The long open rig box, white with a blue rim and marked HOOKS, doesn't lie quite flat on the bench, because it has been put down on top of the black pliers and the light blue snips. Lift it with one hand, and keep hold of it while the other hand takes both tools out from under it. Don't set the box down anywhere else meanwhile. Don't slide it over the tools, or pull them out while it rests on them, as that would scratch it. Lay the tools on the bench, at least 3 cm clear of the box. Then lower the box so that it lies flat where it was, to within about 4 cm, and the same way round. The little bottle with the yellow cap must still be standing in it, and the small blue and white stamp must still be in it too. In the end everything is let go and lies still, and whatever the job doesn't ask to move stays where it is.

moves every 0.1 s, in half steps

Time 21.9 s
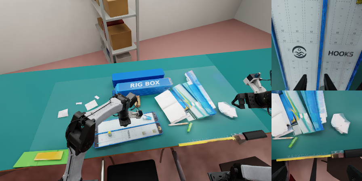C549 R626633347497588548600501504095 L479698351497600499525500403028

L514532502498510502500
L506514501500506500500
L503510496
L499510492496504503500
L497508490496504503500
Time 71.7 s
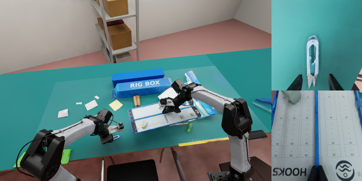C549 R540686365437576484476501597006 L457705331518598506537499407042

L504524503
L504528503
L502530502
L502532500
L500532500
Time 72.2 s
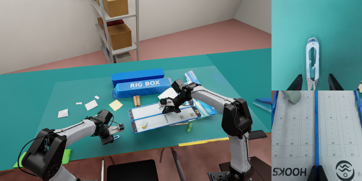C549 R540686365437576484476501597006 L457707331519598507537499407042

L502530500
L502532500
L502532500
L500532500
L500532500
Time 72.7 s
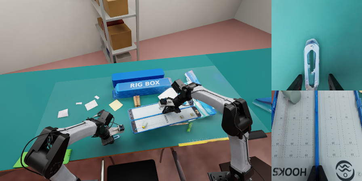C549 R540686365437576484476501597006 L457710331519598507537499407042

L500532500
L500500500
hold
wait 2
L502500502500500500460
L502500502500500500460
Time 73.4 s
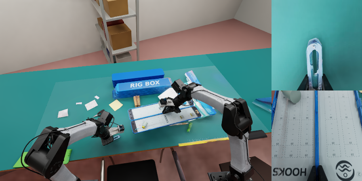C549 R540686365437576484476501597006 L457711331518598507537499407020

L502500502500500500480
L502500502502500500480
L502500502502500500480
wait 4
L502482502
L500462502
L481436506500498498490
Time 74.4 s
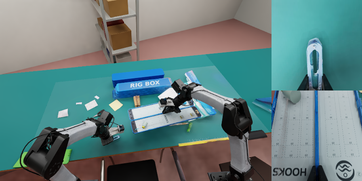C549 R540686365437576484476501597006 L457708331518598506537499407020

L464414509500494498490
L418434513500488498490
L376462510496484499490
L348492504494482499490
L347506498492484499490
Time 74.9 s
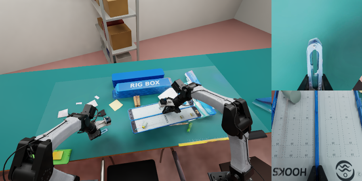C549 R540686365437576484476501597006 L436698336516598512552502415020

L353508499494488497490
L357506501497490496490
L366510507497492494490
L371512513499494494490
L405530514499500494490
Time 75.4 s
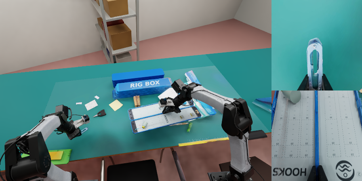C549 R540686365437576484476501597006 L405700338513598513566501425020

L434546510499504494490
L471552506501508494490
L489548511503508494490
L497542510505506495490
L499544504503504494490
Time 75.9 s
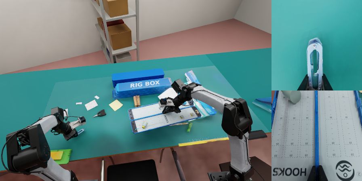C549 R540686365437576484476501597006 L398707339513598512565501424020

L502536498501504492490
L502524498501502492490
L502514498501502492490
L503514496501502494490
L503514494499502494490
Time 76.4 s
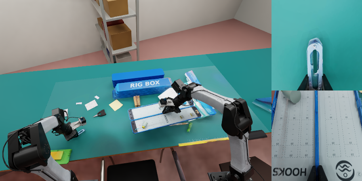C549 R540686365437576484476501597006 L398710339513598513564502424020

L503514492499502492490
L505512493499502492490
L505512493499502492490
L505512493497502494490
L505512493497502494490
L505512493497502494490
L505512493499502494490
L505512493499502494490
L505512493499502494490
L503510494499502494490
L503510494499502494490
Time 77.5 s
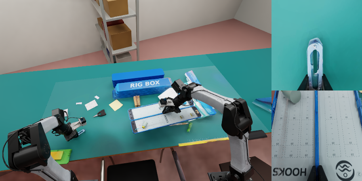C549 R540686365437576484476501597006 L398710339513598513564501423020

L503510494499502494490
L505510495499502494490
L505510495499502494490
L503510494499502494490
L503510494499502494490
L503510494499500494490
L503510494
L505510495
L505510495499500494490
L505512495497500494490
L505516495497500494490
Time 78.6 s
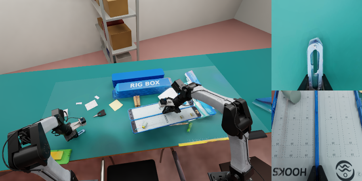C549 R540686365437576484476501597006 L398710339514598513564501423020

L505514495499500494524
L503512496499500496524
L503510496499500496520
L503510494
L503510494
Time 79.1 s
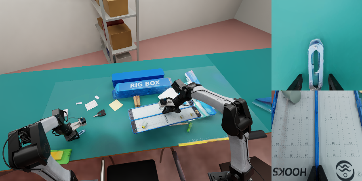C549 R540686365437576484476501597006 L398711339514598513564501423042

L503510494
R488500496 L503492494
R477500493 L503474494
R459500491 L503438494501498494500
R439500486 L502404498503496494500
R416500483 L523372497511488489500
R403502487 L546358490516480482500
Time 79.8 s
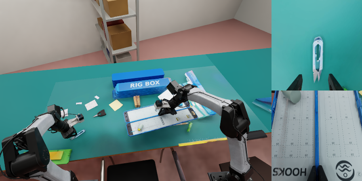C549 R531684361437576482474501597006 L399697340514597517566504425042

R392508492502506500495 L592382472518470474500
R388520493500508498495 L626406464518466470500
R388534493499510496495 L653438459519464466500
R388540493499510496495 L655460458517460464500
R390546496501510496495 L633468469516458468500
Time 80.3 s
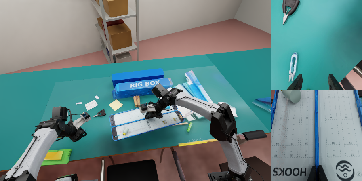C549 R509684354437575481473502596006 L424681331523591534576504436042

R391550498502510498495 L613468487518460472500
R391558498502510498495 L580470502515464480500
R391564498504510499495 L556478507510466485500
R399568501504510499495 L524486513507472491500
R405572502504510499495 L506494515505478495500
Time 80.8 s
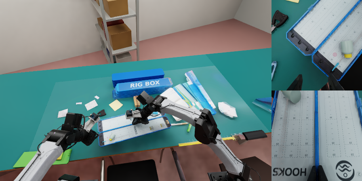C549 R489693350438576480474503596006 L440677328528587542584499446042

R432574507506510501495 L496496516506484497500
R454576514506510501495 L494496513506490499500
R476568517506508499495 L496496514506494501500
R481566522506506501495 L496494514508496501500
R487564521506506499495 L496494514508496501500
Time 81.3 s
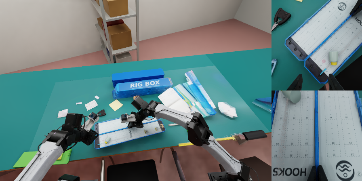C549 R483702349437576481475503597006 L440677329526587543587498450042

R490562517506506501495 L498494512508498501500
R492560515506506499495 L498494512506498501500
R492558515506506499495 L498494512506498499500
R490542517506504501495 L498494512506498499500
R490538517506504501495 L498494512506498499500
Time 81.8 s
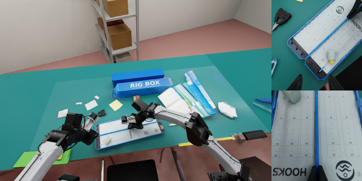C549 R483706349437576482476503597006 L439677329526587543587498451042

R492538515506504501495 L501494510506498499500
R492540513504504501495 L501494510506498499500
R492538513504504499495 L501494510506498501500
R494536513504504499495 L499494510
R494536513504504499495 L499494508
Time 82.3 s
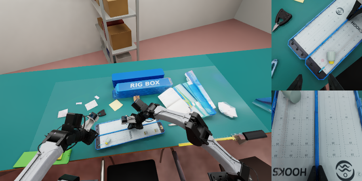C549 R483707349437576482476503597006 L439677329526586543587498451042

R492534513504504499495 L499494508
R492534513504504499495 L499494508
R492534513504504499495 L499494508
R492532513504504501495 L499496508
R492530513506504501495 L499496508
R492526513506504501495 L499496508
R494520511 L499496506
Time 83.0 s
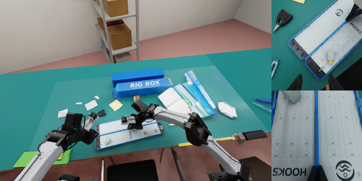C549 R482708350437576483476502597006 L439677330526586544587499451042

R497520510 L499496506
R497522508 L499496504
R497522508 L499496504
R497520508 L499496506
R497520508 L499496504
R497520508 L499496504
R497520508 L499496504
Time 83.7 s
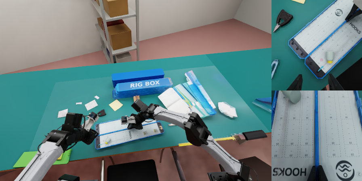C549 R482708350436575484477501597006 L439677330526586544587499451042

R497520506 L499496504
R499518504 L499496504
R500516500 L499498504
R500516498 L501498504
R502516498
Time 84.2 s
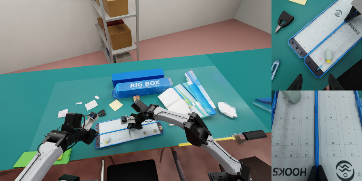C549 R482709351436576486478500598006 L439676330525585545588500452042

R502516498
R502514498
R502514498
R502514498
R502514498
R502516498
R502516498496498497523
R502516498496498497523
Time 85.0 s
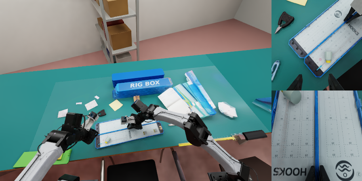C549 R481709351436576486478499598019 L439676330525585546588500452042

R502514498498498498517
R504516497
R507518495
R509520493495498495500
R515504494495498495500
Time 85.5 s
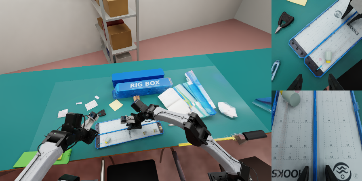C549 R481708352435575487478498598027 L439676330525585546588500452042

R523488497495498495500
R536458499495500493500 L506510501502502498500
R551430499495500493500 L512520502507502495500
R583392499497504496500 L524534501513502492500
R607362500498508498500 L536538505522502487500
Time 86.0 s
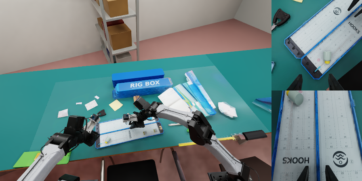C549 R488702352437576486480501598027 L441682329527585546587499450042

R638364494500512500500 L547538512533500482500
R650378491502516500500 L549536523541498477500
R659404485500518500500 L548536531546498476500
R655418486500518500500 L545532538548496474500
R643428486500516500500 L539522543548496476500
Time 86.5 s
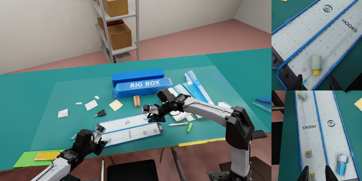C549 R517679351435576496494501600027 L449698326536574557585499448042

R631434485500512500500 L532516545543496477500
R605448482498506498500 L524498546537496481500
R586466475497502496500 L519488543532496484500
R554488473495498493500 L517468541528496488500
R534504470493496493500 L512466532523498491500
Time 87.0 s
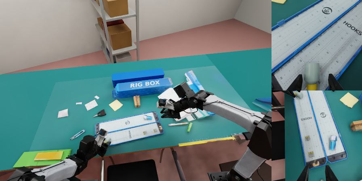C549 R533669352433574503502498600027 L452704329540564565586499449042

R519508474493496493500 L507470523517498494500
R517506478493496495500 L502480514511498495500
R517504480495496495500 L501488510506498497500
R517504480495496495500 L501492506
R515504480495496495500 L499494506
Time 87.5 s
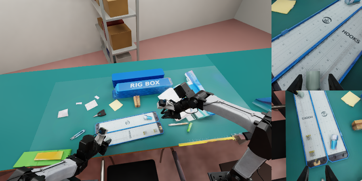C549 R534669351433575502501498600027 L453702331541560568586499449042

R515504480495496495500 L499496504
R515504480495496495500 L499496504
R515504480495496495500
R515504480495496495500
R515504480495498495500
R514502482494498497500
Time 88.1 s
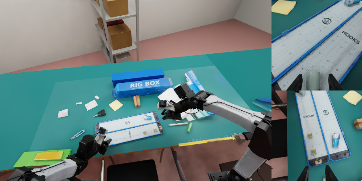C549 R535670350434575501500500600027 L453701331541560569586499449042

R510498487
R507496493
R507496495
R507496495
R506496497
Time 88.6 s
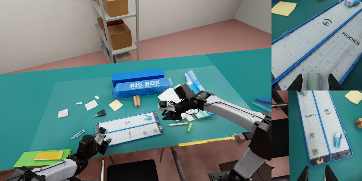C549 R535670349434576500500501600027 L453701331541559569586500449042

R506496497
R506496497
R504496497
R504496497
R506496497
R506496497
R504496497
R506496497 L498508500
R506496497 L496512501
R506496497 L498514502
R506496497 L499508506
R506496497 L499504508504498499500
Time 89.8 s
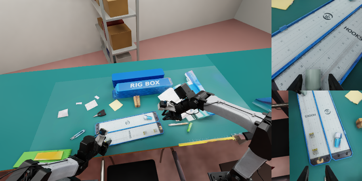C549 R535670349435576499500501600027 L453705330541561568586499449042

R504496497 L499502510
R503498496 L499504508
L499506508
L499504508
L499502508506498499500
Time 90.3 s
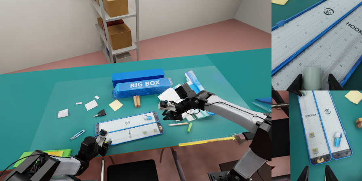C549 R536670349434576499500501600027 L453708330540561568586499449042

L501500510506498499500
L499506508
L499508506
L500500500
L500500500
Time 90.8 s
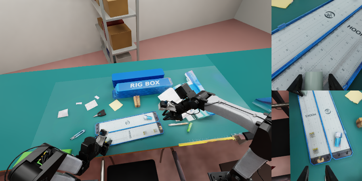C549 R536670349435576499500501600027 L453708332541559570587500450042

hold
hold
L500500500500500500495
L500500500500500500495
L500500500500500500492
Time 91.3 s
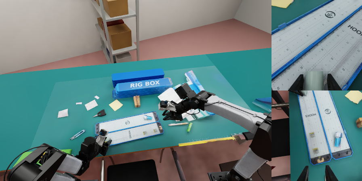C549 R536670349435576499500501600027 L453708332540559570587500450037

L500500500500500500492
L500500500500500500492
L500500500500500500492
L500500500500500500492
L500500500498500500492
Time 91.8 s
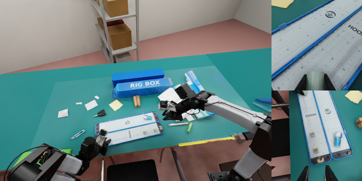C549 R536670349435576499500501600027 L453708332540559570587500450026

L500500500498500500492
L500500500500500500495
L500500500500500500495
L500500500500500500506
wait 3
L502494500
L502488500
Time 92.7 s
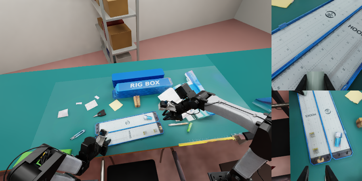C549 R536670349435576499500501600027 L453708332540559570587500450025

L500486500
L500484500496500501500
L500486500489500505500
L500490502489500505500
L500492502478500511500
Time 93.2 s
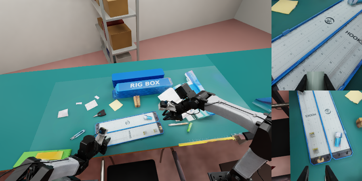C549 R536670349435576499500501600027 L453704332540560570587500450025

L497504494465500520500
L497502492456502525500
L496504487452502528500
L491516477447502531500
L490522468445502531500
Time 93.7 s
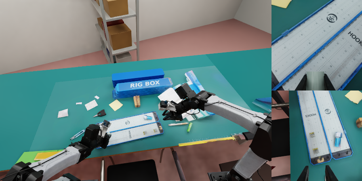C549 R536670349435576499500501600027 L454700336532577556587499451025

L488524468443502533500
L488518468445502533500
L489512472447502531500
L491510473447502531500
L489510472447502531500
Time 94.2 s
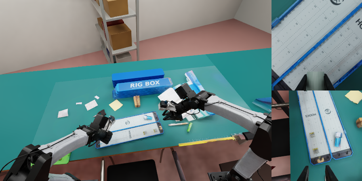C549 R536670349435576499500501600027 L455701336518594531587500451025

L489508472447502531500
L490506470448500529500
L490504470448500529500
L490504468445500531500
L488502466445500531500
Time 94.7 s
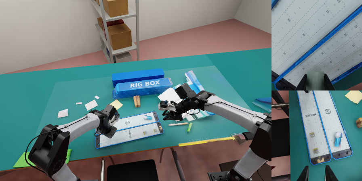C549 R536670349435576499500501600027 L457702338504600505587499451025

L487502464445502531500
L485500462445502533500
L485500462443502533500
L485500460443500533500
L481500457452500528500
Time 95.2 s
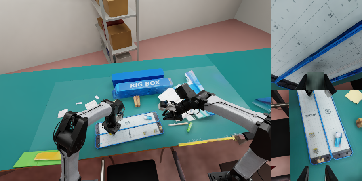C549 R536670349435576499500501600027 L458705340490597479587499450025

L478500455461500523500
L480496455471502518500
L483496463478502513500
L486498470482502512500
L487500474485500510500
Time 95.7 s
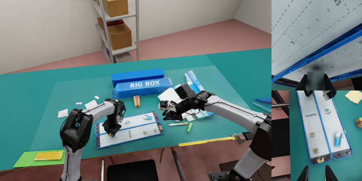C549 R536670349435576499500501600027 L457707337485594471587499451025

L489504474485500510500
L489504474487502508500
L489506476487502508500
L489508476487502508500
L491512477487502508500
L491516477487502508500
L489518476487502508500
L500500500500500500500
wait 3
L500500498500500500514
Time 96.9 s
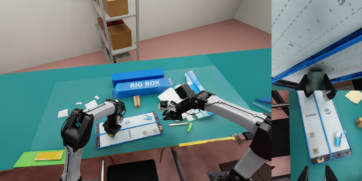C549 R536670349435576499500501600027 L457708337484594470587499451027

hold
L499500496498500502496
L494496487494500503492
L492494483491500505495
L490494483491500505500
